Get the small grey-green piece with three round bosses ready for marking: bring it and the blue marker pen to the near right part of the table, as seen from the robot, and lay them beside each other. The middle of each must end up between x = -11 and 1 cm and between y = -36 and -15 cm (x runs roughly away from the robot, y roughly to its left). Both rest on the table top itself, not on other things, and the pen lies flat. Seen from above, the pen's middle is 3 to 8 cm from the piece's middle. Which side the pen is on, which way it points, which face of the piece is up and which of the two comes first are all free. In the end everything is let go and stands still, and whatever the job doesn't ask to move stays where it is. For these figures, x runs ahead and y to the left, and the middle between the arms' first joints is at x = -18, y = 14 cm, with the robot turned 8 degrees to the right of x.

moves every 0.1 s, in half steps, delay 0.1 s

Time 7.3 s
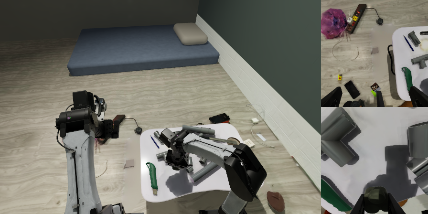C546 R523696336499600500597500474032 L447633346498588548600500503095

R520484500500498498507
R538466501
R582454499
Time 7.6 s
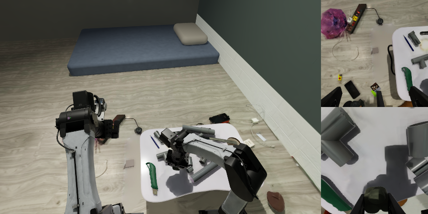C546 R524695336500600499597500474032 L447633346498588548600500503095

R619450497
R651470490
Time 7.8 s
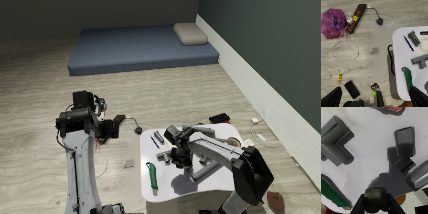C546 R530690337498600501596502472032 L447633346498588548600500503095

R668492477493492493500
R671510476491488493500
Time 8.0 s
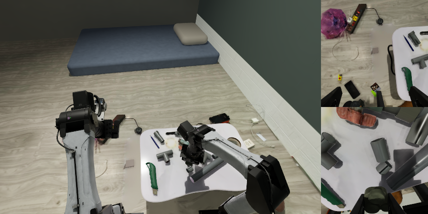C546 R542686338497600503595504469032 L447633346498588548600500503095

R666514477492484495500
R662514481494480496500
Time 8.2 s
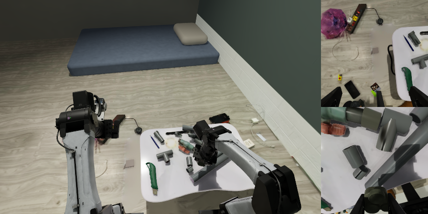C546 R557686337498600502594502466032 L447633346498588548600500503095

R658512483494476498500
R654514486494474498500
